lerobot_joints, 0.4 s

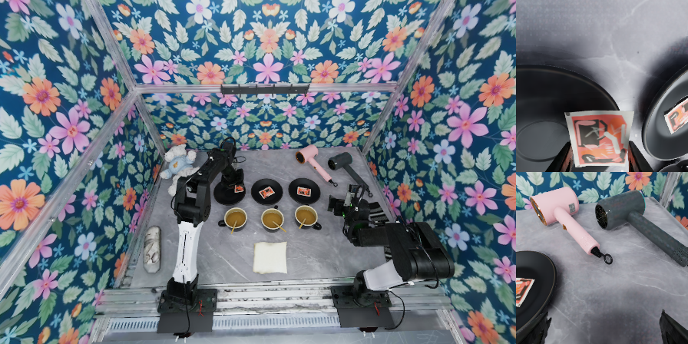R joints -1 85 18 45 6 6, 369 -323 80, 91 -10 -41, -12 -99 -3, 96. L joints -14 133 115 -62 16 -15, 465 145 53, 7 -30 -95, -1 -95 30, 45. Camera -126 67 876, 64 -2 -77, -2 -100 0
{"right_j1.pos": -0.6, "right_j2.pos": 85.2, "right_j3.pos": 17.8, "right_j4.pos": 45.0, "right_j5.pos": 5.7, "right_j6.pos": 5.9, "right_grip.pos": 100, "left_j1.pos": -14.2, "left_j2.pos": 133.0, "left_j3.pos": 114.8, "left_j4.pos": -61.6, "left_j5.pos": 16.3, "left_j6.pos": -15.2, "left_grip.pos": 46}

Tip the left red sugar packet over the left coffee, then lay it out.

{"right_j1.pos": -0.6, "right_j2.pos": 85.2, "right_j3.pos": 17.8, "right_j4.pos": 45.0, "right_j5.pos": 5.7, "right_j6.pos": 5.9, "right_grip.pos": 100, "left_j1.pos": -13.7, "left_j2.pos": 134.4, "left_j3.pos": 113.2, "left_j4.pos": -64.7, "left_j5.pos": 18.1, "left_j6.pos": -14.9, "left_grip.pos": 63}
